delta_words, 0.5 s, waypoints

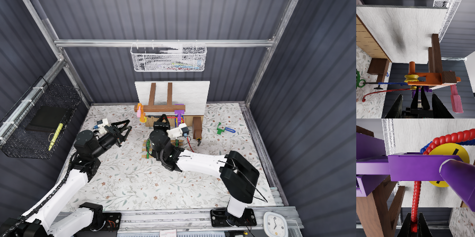R -65 583 492, 6 0 100, -1 100 0, 8. L -224 594 455, 61 4 79, 0 -100 5, 35. Camera 891, 0 77 64, 100 0 0

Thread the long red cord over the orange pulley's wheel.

R left 1 down 1 tipaway 0 close 8 L right 1 up 11 away 19 tipaway 3 cw 4 open 1
